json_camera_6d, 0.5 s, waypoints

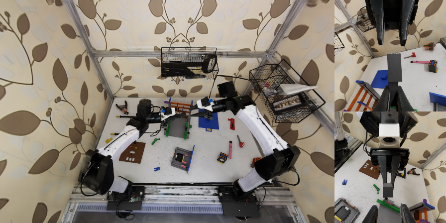R 124 2 687, -93 22 29, -12 -94 31, 28. L 55 27 730, 97 -4 22, 11 95 -31, 9. Camera 889, -1 -63 -78
{"right": {"position": [0.124, 0.002, 0.687], "rotation": [-0.341, -0.257, -0.904, -0.122, -0.941, 0.314], "gripper": 0.028}, "left": {"position": [0.055, 0.027, 0.730], "rotation": [0.196, -0.323, -0.926, 0.109, 0.946, -0.306], "gripper": 0.009}}

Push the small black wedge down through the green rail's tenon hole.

{"right": {"position": [0.123, 0.005, 0.688], "rotation": [-0.337, -0.268, -0.902, -0.127, -0.937, 0.326], "gripper": 0.029}, "left": {"position": [0.055, 0.027, 0.730], "rotation": [0.196, -0.323, -0.926, 0.109, 0.946, -0.306], "gripper": 0.000}}
